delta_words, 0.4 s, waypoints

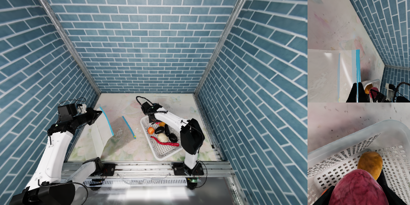R 35 683 390, 20 91 37, 98 -21 -1, 69. L -372 549 365, 29 58 76, 51 -77 39, 3. Camera 801, 0 77 64, 100 -1 0

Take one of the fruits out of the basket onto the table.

R right 1 up 7 near 6 tipnear 1 ccw 1 close 41 L left 4 up 21 near 17 tipaway 6 cw 4 tipright 7 close 3
